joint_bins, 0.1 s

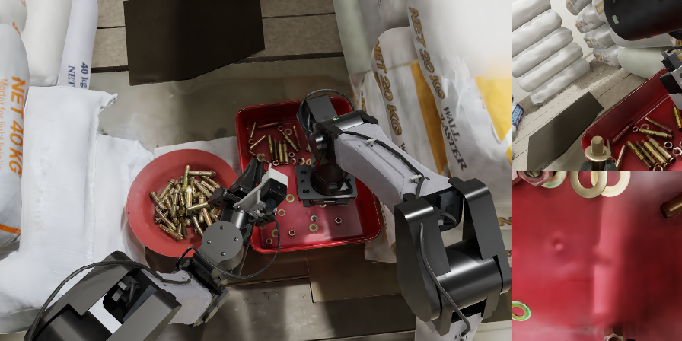R joints 14 117 84 -55 -2 16, 369 -160 127, 0 5 -100, -4 -100 -5, 36. L joints -45 119 45 74 -24 30, 402 -44 232, 93 -37 0, -32 -80 -51, 9. Camera 52 -21 934, 44 -3 -90, -10 -99 -2

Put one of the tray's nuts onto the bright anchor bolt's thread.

128 128 128 128 129 127 101 128 128 128 128 128 128 0
